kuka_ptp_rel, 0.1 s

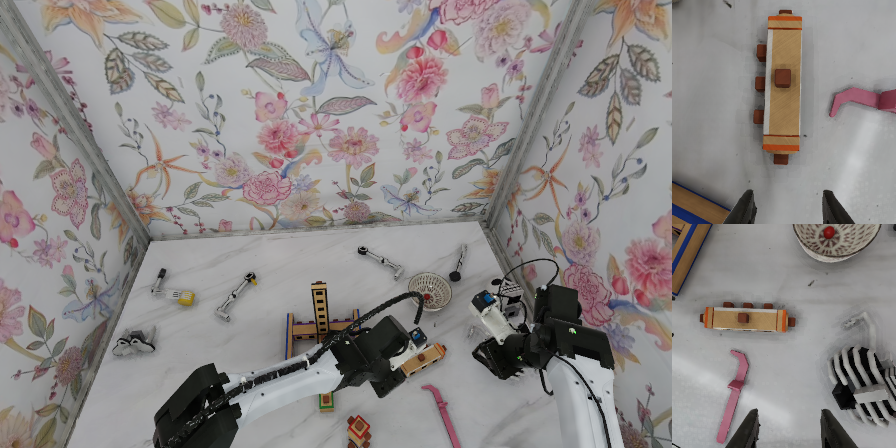R joints -23 64 58 -65 -23 -43, 234 -333 166, 42 24 -88, 41 -91 -5, 38. L joints -62 120 92 -32 2 4, 242 -154 76, 22 -46 -86, -91 -41 -1, 43. Camera -60 -28 866, 70 -3 -72, -6 -100 -2

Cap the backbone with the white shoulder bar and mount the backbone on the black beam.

R: PTP_REL {A1 -0.05, A2 -0.05, A3 -0.14, A4 0.10, A5 -0.05, A6 -0.02}
R: GRIP(37.1)
L: PTP_REL {A1 0.20, A2 0.37, A3 0.08, A4 0.37, A5 0.40, A6 0.15}
L: GRIP(42.2)
